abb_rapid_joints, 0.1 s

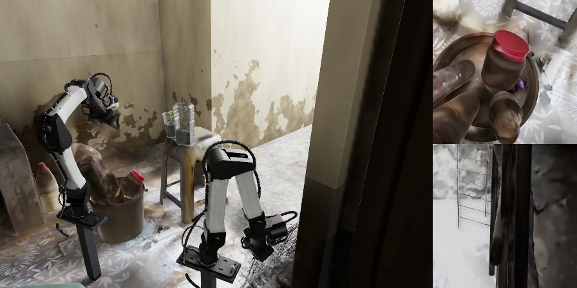R joints -53 94 19 -3 -23 -23, 174 -426 280, 42 8 -90, -40 -88 -26, 16. L joints 13 76 99 -83 6 11, 275 350 661, 51 2 -86, 2 -100 -1, 94. Camera -665 -637 1107, 84 39 -39, 42 -91 0
T_ROB_R: MoveAbsJ [-53.2,93.6,18.6,-3.1,-22.5,-23.4], vmax, fine, tool0;
T_ROB_R: g_MoveTo 15.8;
T_ROB_L: MoveAbsJ [13.4,75.9,99.0,-82.9,5.6,10.9], vmax, fine, tool0;
T_ROB_L: g_MoveTo 94.0;

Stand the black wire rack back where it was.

T_ROB_R: MoveAbsJ [-52.0,91.3,18.9,-5.9,-21.6,-23.8], vmax, fine, tool0;
T_ROB_R: g_MoveTo 0.0;
